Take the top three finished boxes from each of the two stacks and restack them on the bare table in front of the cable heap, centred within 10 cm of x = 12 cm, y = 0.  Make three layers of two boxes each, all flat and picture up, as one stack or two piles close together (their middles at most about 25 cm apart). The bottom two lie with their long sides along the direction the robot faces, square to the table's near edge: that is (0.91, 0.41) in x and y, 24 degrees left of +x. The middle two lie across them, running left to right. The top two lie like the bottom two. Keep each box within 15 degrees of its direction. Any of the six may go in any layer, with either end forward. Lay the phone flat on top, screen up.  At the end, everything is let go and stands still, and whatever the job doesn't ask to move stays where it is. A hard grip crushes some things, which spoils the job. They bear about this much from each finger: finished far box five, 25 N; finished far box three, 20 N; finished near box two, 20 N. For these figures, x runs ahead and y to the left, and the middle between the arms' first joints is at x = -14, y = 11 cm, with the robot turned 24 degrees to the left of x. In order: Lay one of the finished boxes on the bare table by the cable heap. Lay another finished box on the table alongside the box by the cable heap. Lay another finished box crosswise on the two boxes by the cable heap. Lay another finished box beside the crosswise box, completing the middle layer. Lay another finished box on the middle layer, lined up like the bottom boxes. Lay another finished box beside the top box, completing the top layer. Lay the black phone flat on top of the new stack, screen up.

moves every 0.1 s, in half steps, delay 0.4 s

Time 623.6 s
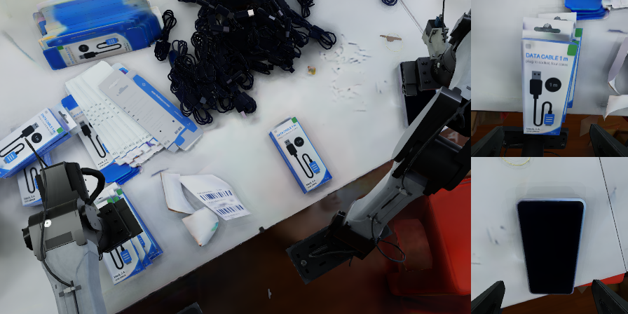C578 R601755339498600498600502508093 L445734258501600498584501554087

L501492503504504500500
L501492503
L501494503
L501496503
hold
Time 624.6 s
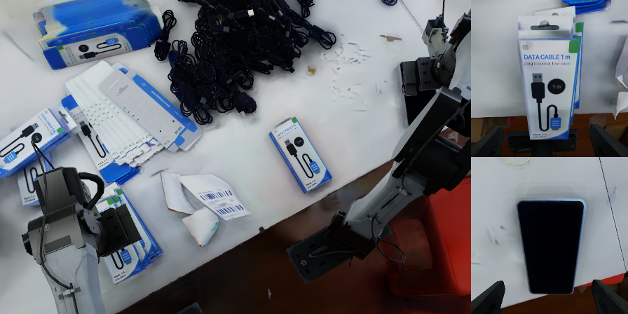C578 R601755339498600498600502508093 L444736257500600498588500547087

L502556492496502498500
L503548490
L505536491
L502528496496502498495
L500526500496500498495
L501520498495500497495
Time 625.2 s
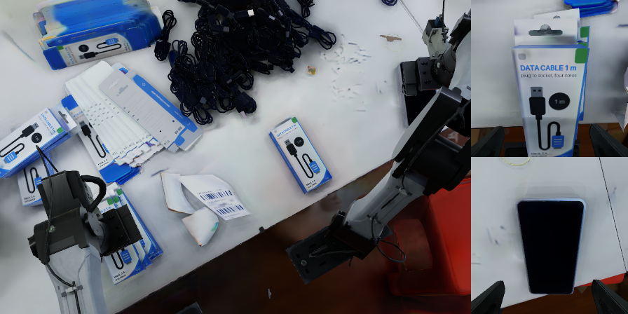C578 R601755339498600498600502508093 L443742258499600501588500547087

L502516496493500496495
L505514496493500496495
L505512496495500497495
L504512497495500497495
L505512496495500497495
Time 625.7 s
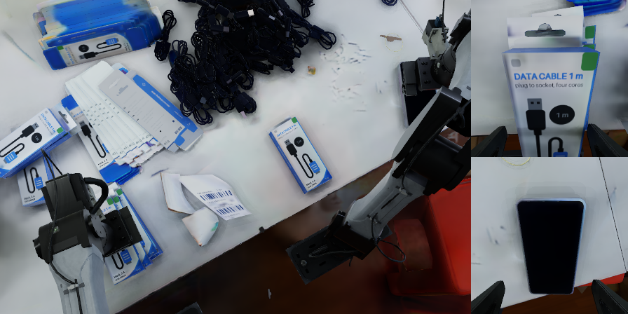C578 R601755339498600498600502508093 L443746258499600501589500546080

L504510497495500497495
L504506497496500498495
L503502499498500499495
L500500500500500500495
L500500500500500500495
